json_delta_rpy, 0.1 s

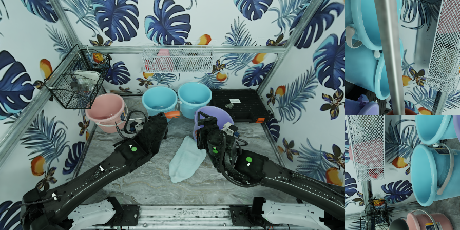R 286 -54 328, 95 22 -24, -22 -9 -97, 93. L 336 104 306, 94 -13 -32, 33 7 94, 27. Camera -56 59 807, 63 0 -78, 0 -100 0

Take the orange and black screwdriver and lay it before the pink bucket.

{"right": {"position": {"x": -2.2, "y": -5.3, "z": 6.6}, "rotation": {"roll": -0.9, "pitch": -0.2, "yaw": 0.1}, "grip": 1.00}, "left": {"position": {"x": -0.6, "y": 13.0, "z": -2.9}, "rotation": {"roll": -0.7, "pitch": 1.5, "yaw": 0.9}, "grip": 0.00}}
